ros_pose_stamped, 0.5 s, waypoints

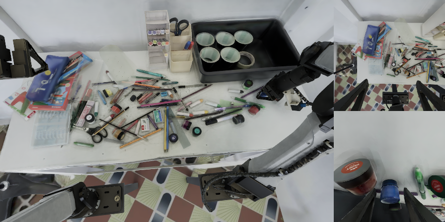R 327 -449 21, 17 12 -98, -58 82 0, 58. L 280 271 305, 47 -2 -88, 0 -100 2, 93. Camera 47 -2 564, 39 -7 -92, -10 -99 3
right_pose: {position: {x: 0.3270, y: -0.4495, z: 0.0206}, orientation: {x: -0.302, y: 0.948, z: 0.033, w: 0.098}}
right_gripper: {position: 0.0576}
left_pose: {position: {x: 0.2797, y: 0.2713, z: 0.3046}, orientation: {x: 0.970, y: 0.001, z: 0.242, w: 0.012}}
left_gripper: {position: 0.0932}

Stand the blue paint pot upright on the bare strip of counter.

right_gripper: {position: 0.0000}
